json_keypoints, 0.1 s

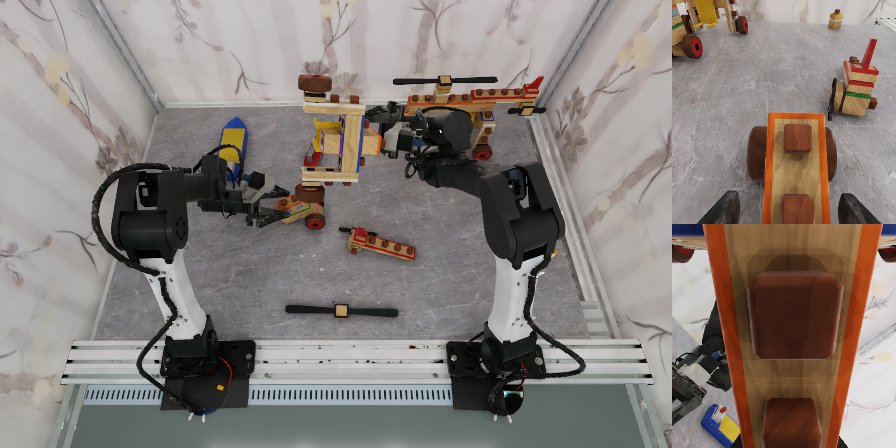R 382 -5 308, -10 98 18, 59 -9 80, 31. L 354 158 70, 8 -96 -26, -100 -8 -1, 57. Camera -127 9 879, 47 2 -88, 1 -100 -2
{"right": {"points": [393.5, -122.6, 286.4, 367.0, -2.8, 287.2, 397.1, -7.4, 328.4]}, "left": {"points": [344.2, 273.2, 100.8, 315.7, 154.6, 69.4, 392.2, 160.9, 69.9]}}

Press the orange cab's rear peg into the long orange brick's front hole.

{"right": {"points": [393.5, -122.6, 286.3, 376.1, -4.2, 299.7, 387.9, -6.0, 315.8]}, "left": {"points": [343.4, 273.3, 99.0, 314.5, 154.6, 67.7, 391.3, 160.9, 67.8]}}
